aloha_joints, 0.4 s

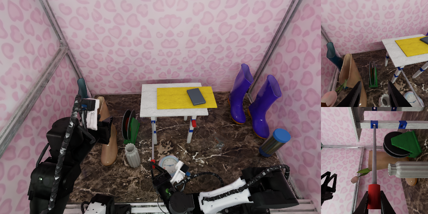R joints 94 97 43 56 64 88, 128 97 231, 87 49 0, 0 0 -100, 17. L joints -11 44 77 -53 0 0, 229 255 417, 92 -19 -34, -21 -98 0, 44. Camera -119 55 892, 64 1 -77, -1 -100 -2
[-0.195, 0.774, 1.350, -0.918, 0.004, 0.006, 0.47, 1.637, 1.697, 0.756, 0.981, 1.121, 1.528, 0.19]

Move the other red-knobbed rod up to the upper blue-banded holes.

[-0.195, 0.774, 1.350, -0.918, 0.004, 0.006, 0.47, 1.596, 1.686, 0.740, 0.990, 1.073, 1.513, 0.05]
